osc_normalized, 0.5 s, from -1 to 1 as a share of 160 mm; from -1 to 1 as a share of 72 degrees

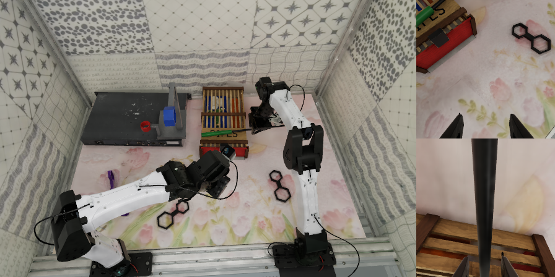R 482 -199 77, 6 23 -97, -99 -13 -9, 33. L 213 -37 191, 44 -43 -79, -70 -71 0, 46. Camera -138 5 928, 57 -1 -82, -5 -100 -2

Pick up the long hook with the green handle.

[0.001, 0.001, -0.002, 0.002, 0.002, 0.000, 1.00, 0.000, 0.000, 0.000, 0.000, 0.000, 0.000, 0.00]
